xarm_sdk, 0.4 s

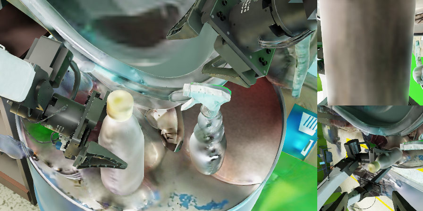R 288 -46 355, 17 60 -79, -11 -78 -61, 66. L 270 25 123, -7 -95 -30, 100 -7 0, 75. Camera -116 -36 784, 58 3 -81, 18 -98 10
right.set_servo_cartesian([287.7, -46.1, 355.1, -142.0, -3.7, -10.9])
right.set_gripper_position(613)
left.set_servo_cartesian([269.8, 25.2, 123.3, -179.1, 72.7, 86.9])
left.set_gripper_position(689)

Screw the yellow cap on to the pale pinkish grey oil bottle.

right.set_servo_cartesian([287.7, -46.1, 355.1, -142.0, -3.7, -10.8])
right.set_gripper_position(619)
left.set_servo_cartesian([264.4, 28.7, 105.4, -174.5, 69.7, 92.3])
left.set_gripper_position(850)
